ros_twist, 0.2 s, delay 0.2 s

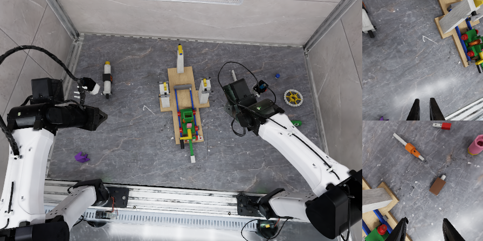R 336 -180 142, 50 -13 -85, -54 -82 -19, 47. L 250 286 197, 38 -35 -86, -23 -93 28, 13. Camera 23 20 829, 34 1 -94, 6 -100 1

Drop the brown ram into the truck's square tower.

right_twist: {linear: {x: 0.041, y: -0.049, z: -0.042}, angular: {x: 0.21, y: 0.36, z: -0.54}}
right_gripper: {position: 0.048}
left_twist: {linear: {x: 0.000, y: 0.000, z: 0.000}, angular: {x: 0.00, y: 0.00, z: 0.00}}
left_gripper: {position: 0.012}
